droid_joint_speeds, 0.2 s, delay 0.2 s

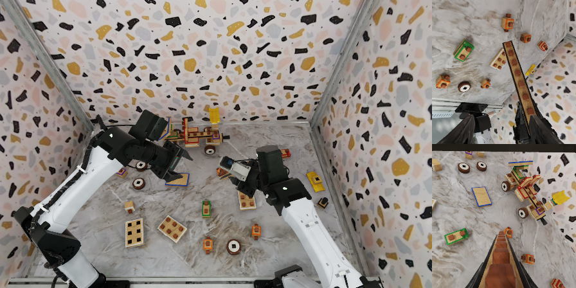R joints 17 66 61 -36 -22 -44, 299 -145 246, 57 58 -59, 82 -44 36, 31. L joints -36 100 111 -69 20 -88, 301 10 287, 21 -56 -80, 66 -53 54, 59. Camera -118 -107 907, 63 2 -77, 0 -100 -3

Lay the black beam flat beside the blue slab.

[0.03, -0.01, -0.67, 1.43, -0.45, 0.07, 1.00, 0.02, -0.23, -0.65, 0.54, 0.05, -0.20, 0.36]
